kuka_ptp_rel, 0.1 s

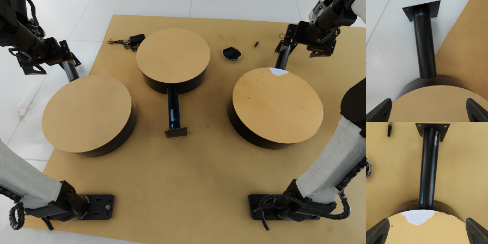R joints -10 123 119 -67 3 10, 484 -403 160, 33 -11 -94, -34 -94 -1, 94. L joints 12 112 102 -62 -4 -13, 434 416 153, 29 14 -95, 43 -90 0, 94. Camera 31 -14 572, 41 1 -91, 0 -100 -1

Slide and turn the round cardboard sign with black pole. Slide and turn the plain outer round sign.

R: PTP_REL {A1 0.02, A2 1.88, A3 2.36, A4 -0.74, A5 0.19, A6 0.50}
L: PTP_REL {A1 -0.05, A2 1.47, A3 1.40, A4 -0.10, A5 -0.17, A6 -0.89}
